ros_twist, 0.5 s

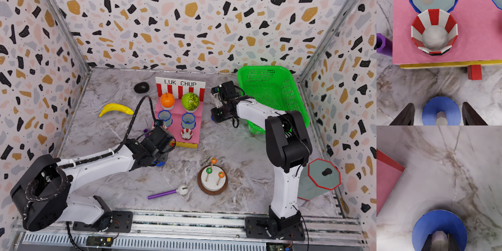R 463 -118 28, 41 17 -89, 42 -90 2, 15. L 264 131 65, 53 -6 -84, -12 -99 -1, 50. Camera -102 14 843, 53 0 -85, 4 -100 2

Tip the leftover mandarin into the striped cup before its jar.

right_twist: {linear: {x: 0.000, y: 0.000, z: 0.000}, angular: {x: 0.00, y: 0.00, z: 0.00}}
right_gripper: {position: 0.007}
left_twist: {linear: {x: 0.118, y: -0.005, z: 0.062}, angular: {x: -0.09, y: -0.50, z: -0.10}}
left_gripper: {position: 0.069}
